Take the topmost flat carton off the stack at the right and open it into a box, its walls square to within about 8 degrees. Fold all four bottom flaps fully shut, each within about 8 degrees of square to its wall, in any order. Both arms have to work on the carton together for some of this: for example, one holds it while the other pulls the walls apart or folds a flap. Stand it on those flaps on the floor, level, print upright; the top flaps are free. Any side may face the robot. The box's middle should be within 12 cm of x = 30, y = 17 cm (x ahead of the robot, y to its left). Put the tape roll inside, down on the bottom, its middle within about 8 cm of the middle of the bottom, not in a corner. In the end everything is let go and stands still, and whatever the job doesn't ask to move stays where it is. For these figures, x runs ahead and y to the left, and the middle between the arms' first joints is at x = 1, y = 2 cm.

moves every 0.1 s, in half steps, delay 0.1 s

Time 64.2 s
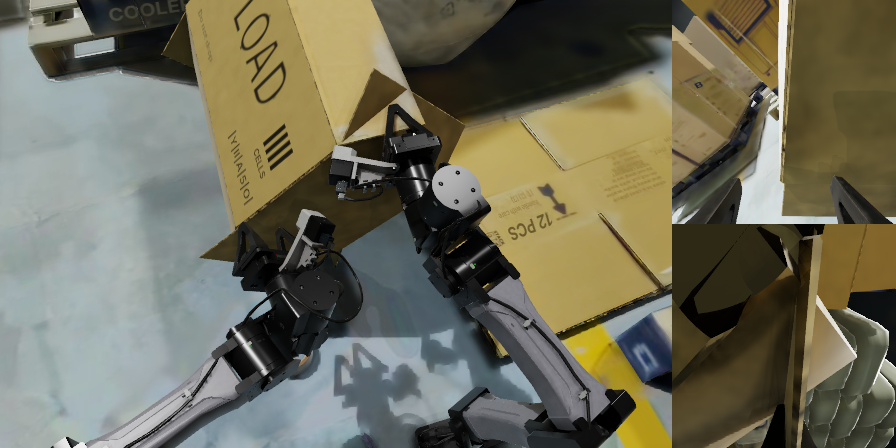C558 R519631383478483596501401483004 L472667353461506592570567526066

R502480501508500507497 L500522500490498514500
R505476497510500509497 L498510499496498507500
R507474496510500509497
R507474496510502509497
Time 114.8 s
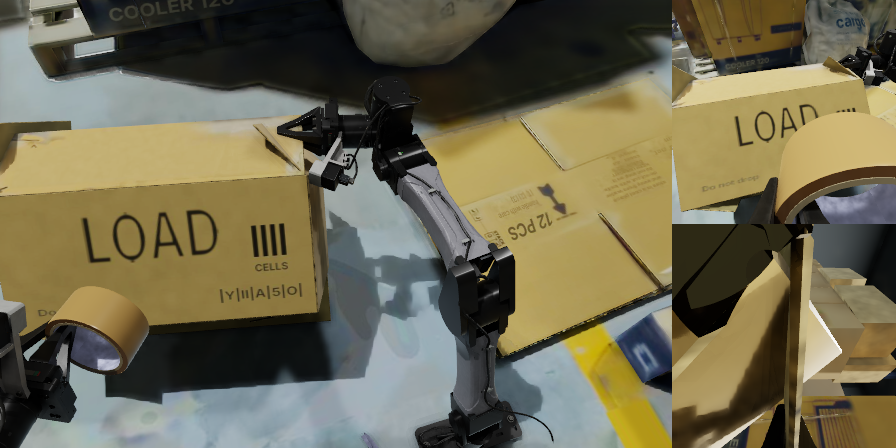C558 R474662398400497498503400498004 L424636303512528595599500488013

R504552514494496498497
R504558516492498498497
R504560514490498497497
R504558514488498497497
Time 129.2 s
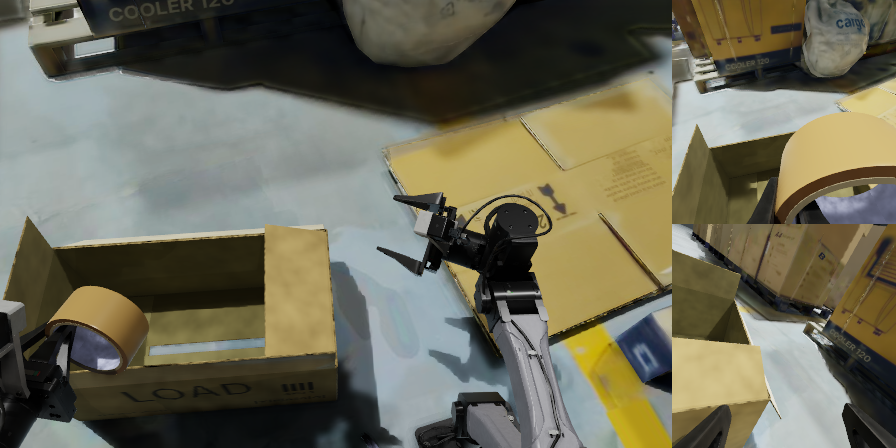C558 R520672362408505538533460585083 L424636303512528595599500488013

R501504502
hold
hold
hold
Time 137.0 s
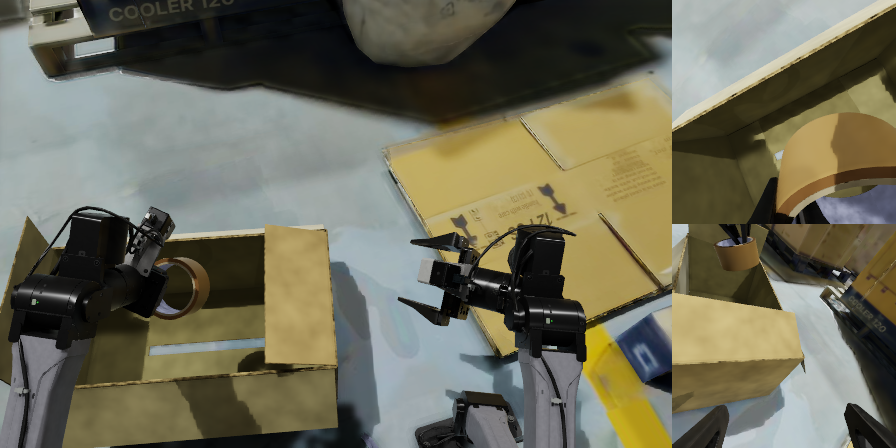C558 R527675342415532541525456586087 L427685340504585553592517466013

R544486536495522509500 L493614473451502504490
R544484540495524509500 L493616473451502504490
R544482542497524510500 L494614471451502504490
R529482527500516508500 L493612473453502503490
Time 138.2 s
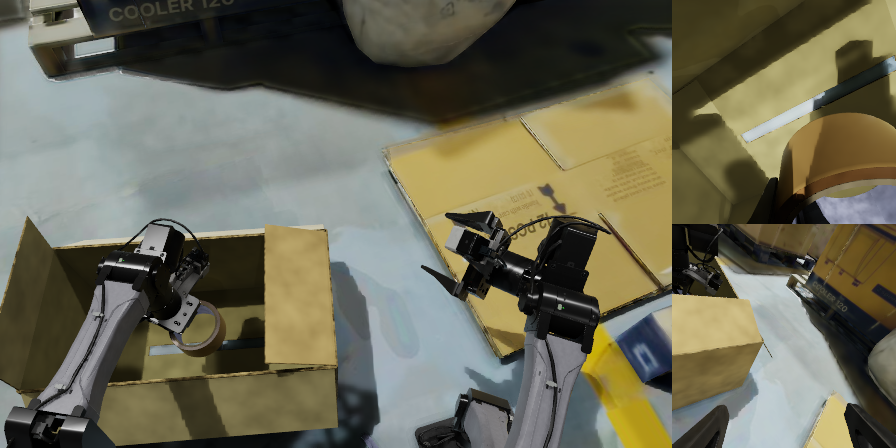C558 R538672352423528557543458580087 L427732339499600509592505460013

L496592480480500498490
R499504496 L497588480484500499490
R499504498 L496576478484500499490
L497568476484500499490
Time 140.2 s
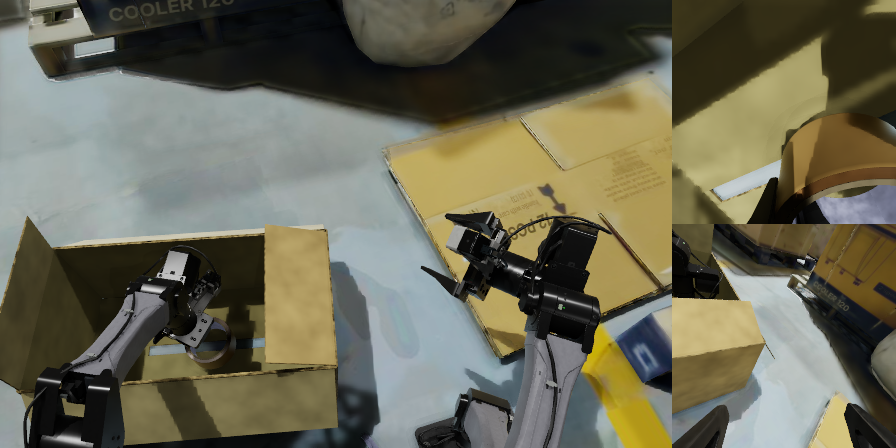C558 R538672352422528557544460580087 L427755341499600510592505460013

L495520461480500498490
L496514465482500499490
L495506469485500500490
L496500478489502501490
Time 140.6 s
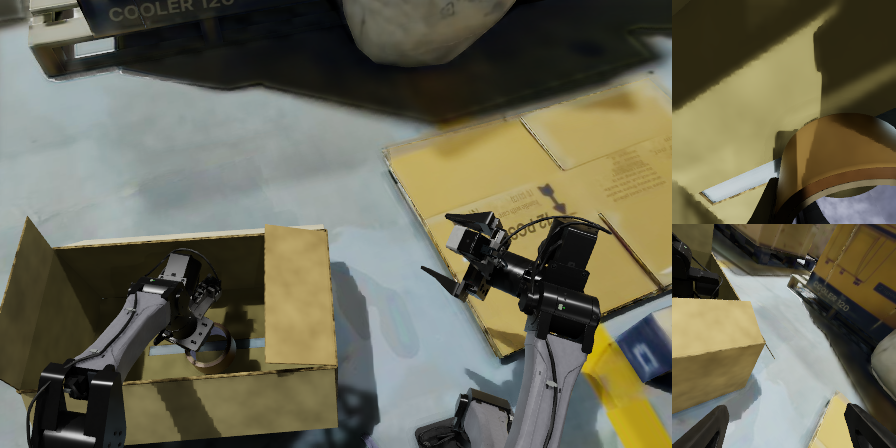C558 R538672352422528557544460580087 L427757338499600504592502460013

L498500487494502500490
L498500493
hold
hold
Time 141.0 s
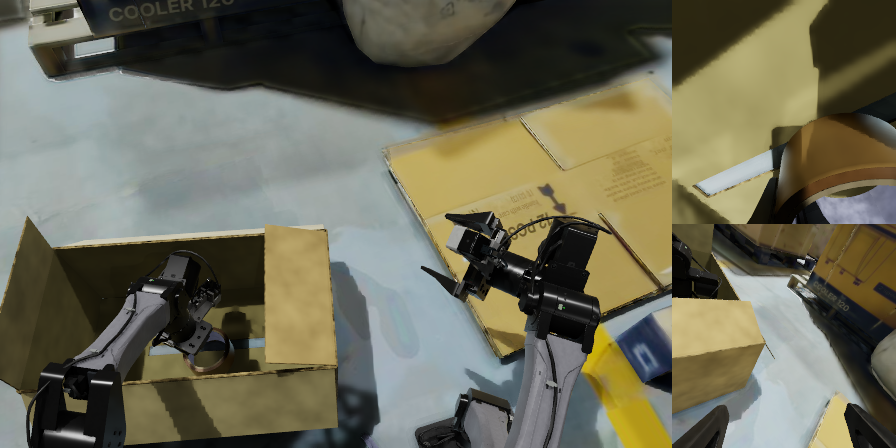C558 R538672352422528557544460580087 L426757336499600501591501459013

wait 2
L501502502
L501506502
L499506502502500501528
L501504502502500501528
L501502502502500501521
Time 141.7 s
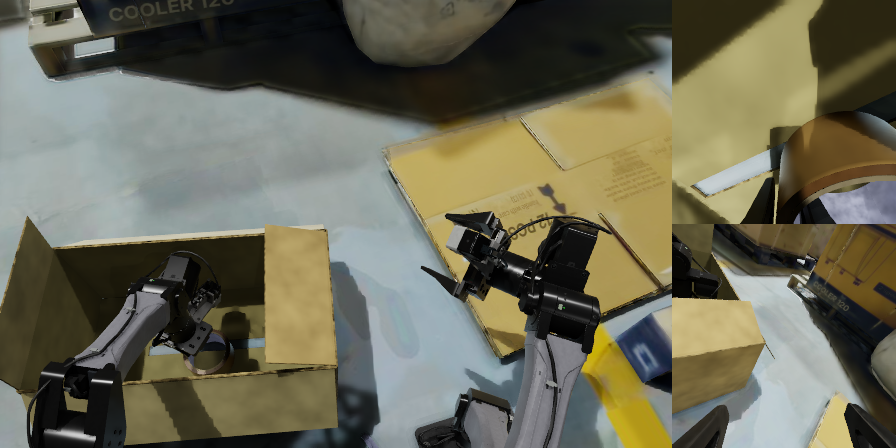C558 R538672352422528557544460580087 L426758336499600500591501459039

L501502504
L501502504
L501502504
L501464504504500499500
L501424504506500500500
L501388504509500498500
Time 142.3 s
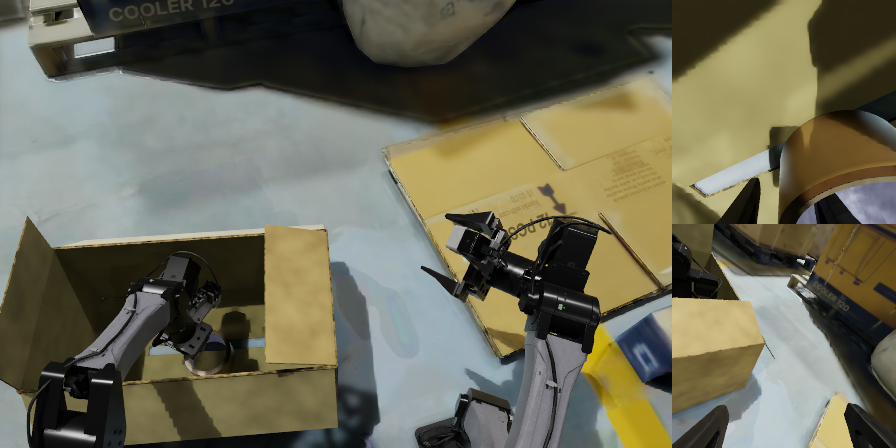C558 R538672352422528557544460580087 L426758335499600499591500459039

L501356511515500498500
L501342504517500499500
L499344496513500500500
L498346487515500498500
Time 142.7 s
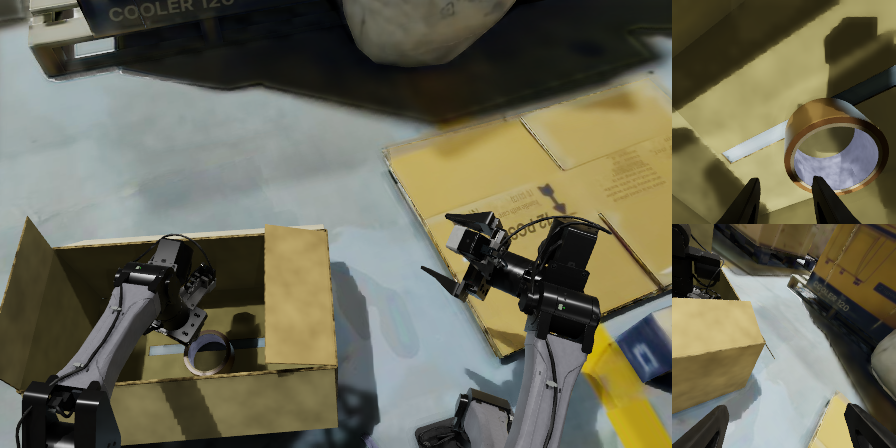C558 R538672352422528557544460580087 L427741338500600505591502459039

L496346484520500497500
L497336482530500496500
L496326484541500495500
L498322487547500495500
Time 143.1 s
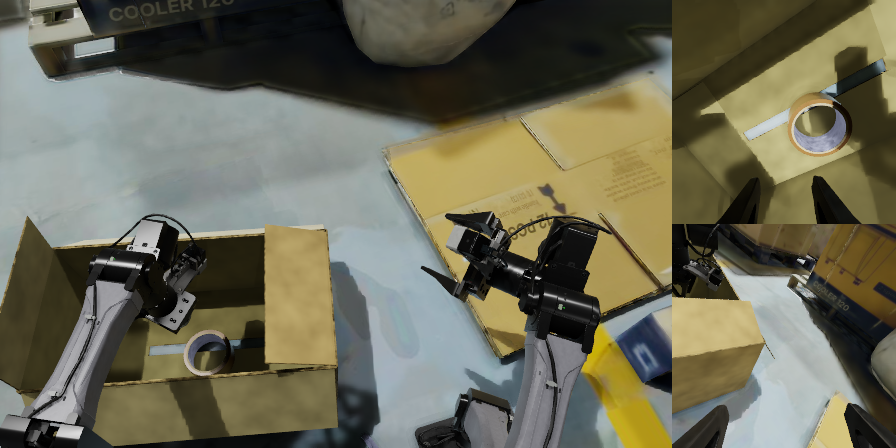C558 R538672352423528557544460580087 L427717339502598518591506460039

L497320489552500494500
L496328493554498495507
L496334493554498495507
L496342493556498494523
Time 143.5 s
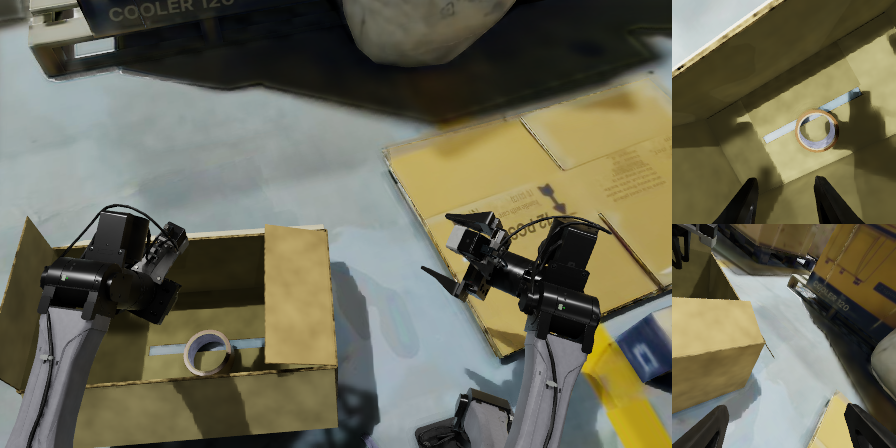C558 R538672352423528557544460580087 L427696338504592538592512462044

L495342494558498494520
L495344494560498495529
L496338499562498493520
L496376501550498494510
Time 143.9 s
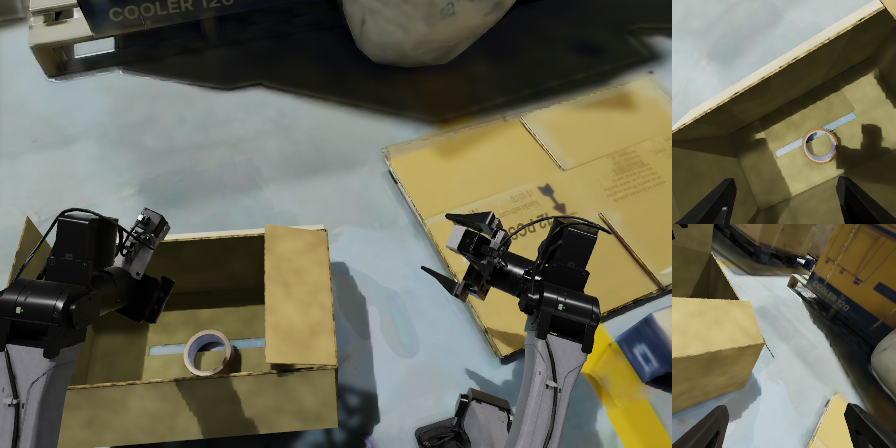C558 R538672352423528557544460580087 L427675337507580559592518465084

L495410503538498497500
L496438505528498498500
L498444508526498497500
L498444508526498497500
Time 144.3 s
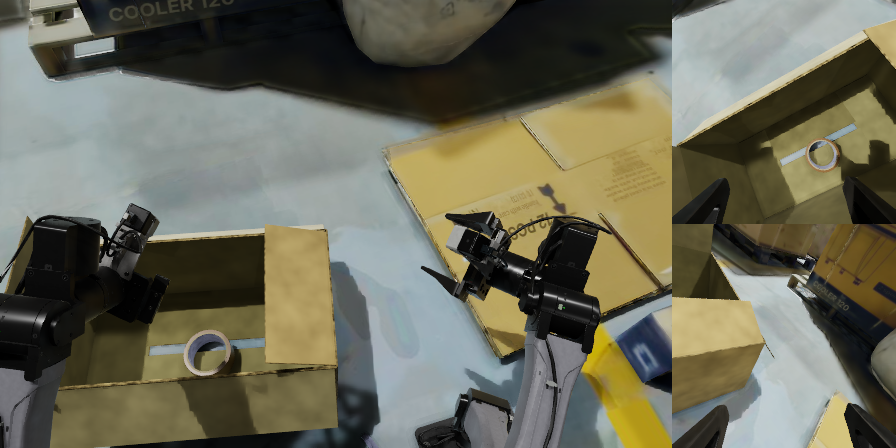C558 R538672352423528557544460580087 L427671336507577563592519466084

L498444508526498497500
L498446508526498497500
L496454505521498498500
L496470505513498500500
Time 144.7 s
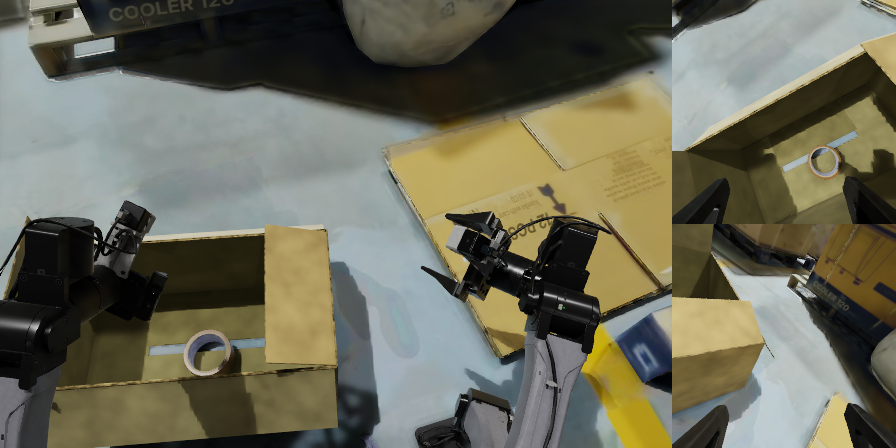C558 R538672352423528557544460580087 L427666337508572569592521468084

L498488506
L498504506
L500512506
L501514504
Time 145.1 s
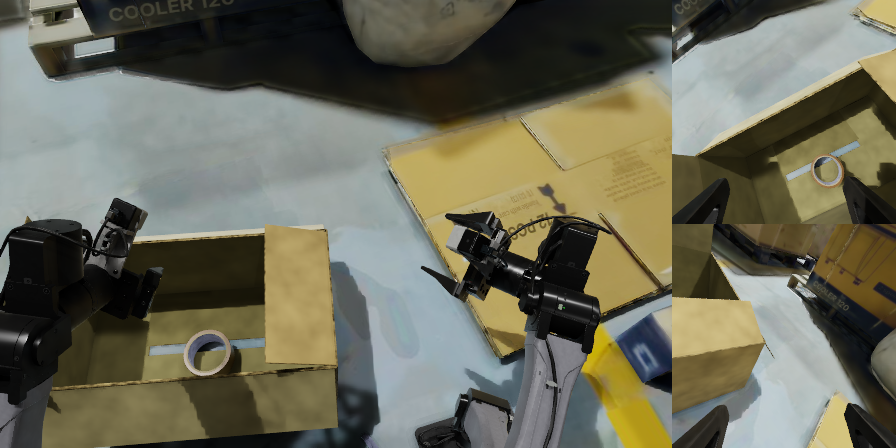C558 R538672352423528557544460580087 L427662337508568573592522469084

L501514504
L501514504
L501512504
L501512504
L501512504
L499508502
L500506500
L501504498
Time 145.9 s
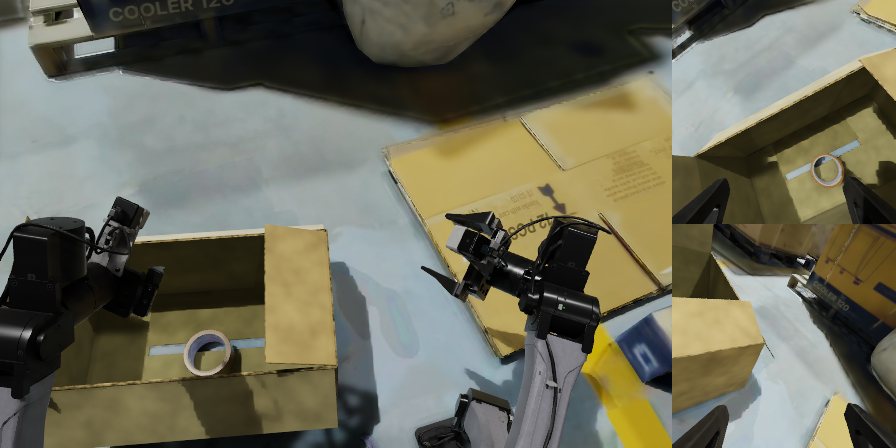C558 R538672352423528557544460580087 L427663337508569572592522469084

L501504498
hold
hold
hold
hold
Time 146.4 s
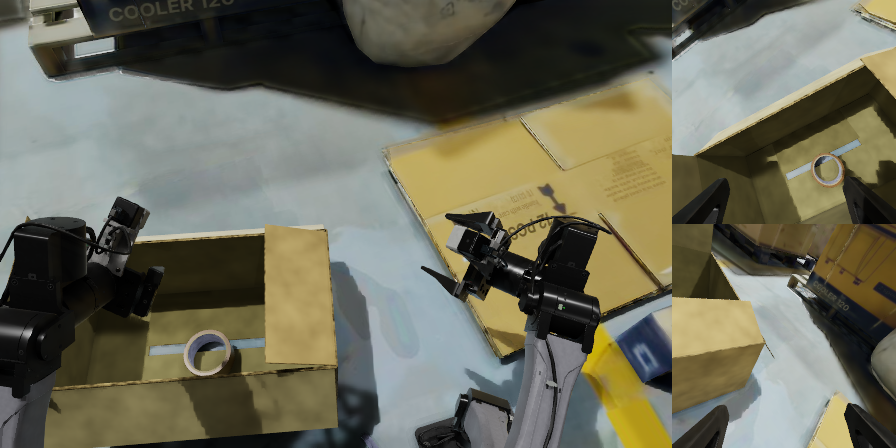C558 R538672352423528557544460580087 L427664337508569572592522469084

hold
hold
hold
hold
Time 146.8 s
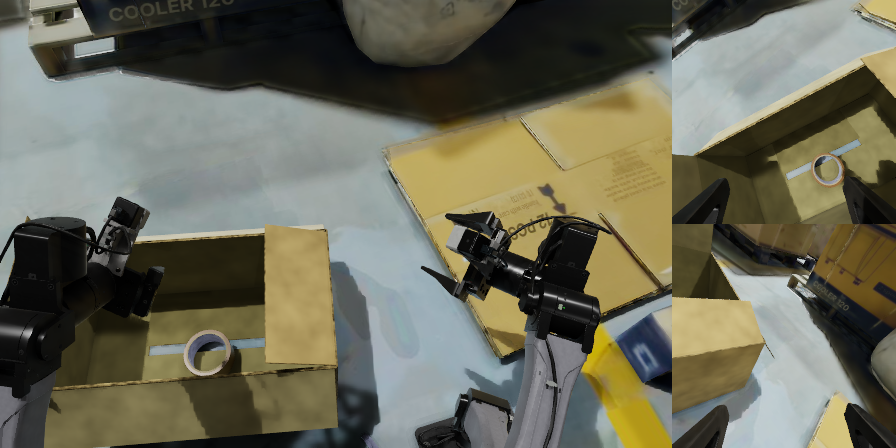C558 R538672352423528557544460580087 L427664337508569572592522469084

hold
hold
hold
hold
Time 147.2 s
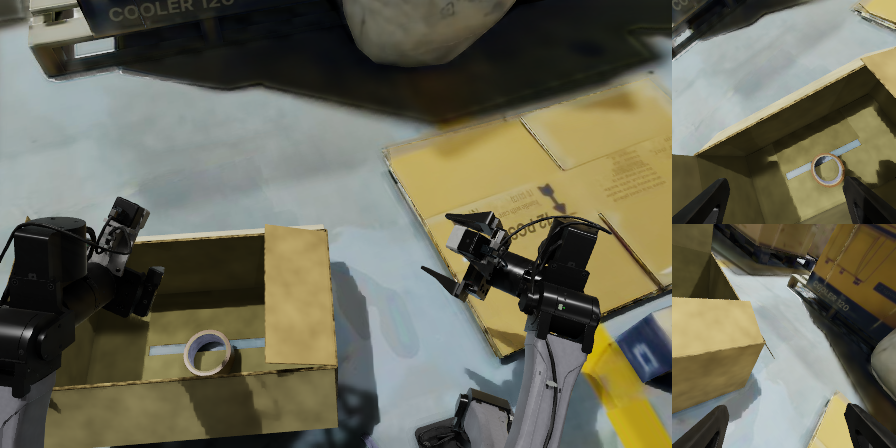C558 R538672352423528557544460580087 L427664337508569572592522469084

done
